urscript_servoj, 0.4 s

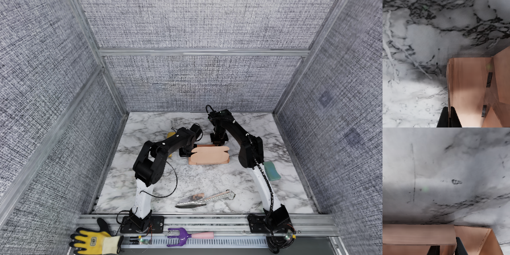R joints 25 150 144 -91 -4 21, 417 -94 35, -15 0 -99, 5 -100 -1, 16. L joints -33 119 89 -54 -4 -35, 354 88 37, 13 0 -99, 4 -100 1, 2. Camera -124 72 881, 64 0 -77, 0 -100 0
servoj([0.4381, 2.6228, 2.5175, -1.5894, -0.0650, 0.3739]) # right
rq_move(212) # right
servoj([-0.5711, 2.0692, 1.5516, -0.9442, -0.0676, -0.6137]) # left
rq_move(250) # left

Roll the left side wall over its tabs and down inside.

servoj([0.4356, 2.6157, 2.5280, -1.5855, -0.0461, 0.3823]) # right
rq_move(211) # right
servoj([-0.5707, 2.0760, 1.5630, -0.9776, -0.0753, -0.6106]) # left
rq_move(255) # left
